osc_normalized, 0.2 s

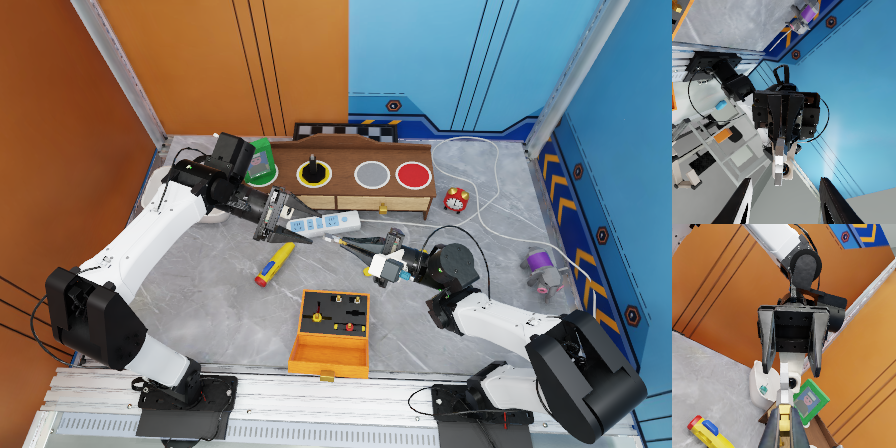R 220 -22 284, 22 95 21, 71 -30 63, 7. L 241 44 301, -20 -93 -31, 71 -36 60, 47. Camera -134 -26 905, 54 4 -84, 4 -100 -2

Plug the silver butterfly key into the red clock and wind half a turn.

[0.003, 0.000, 0.001, 0.000, 0.000, 0.000, 1.00, 0.000, 0.003, -0.002, 0.009, 0.001, 0.004, 0.03]
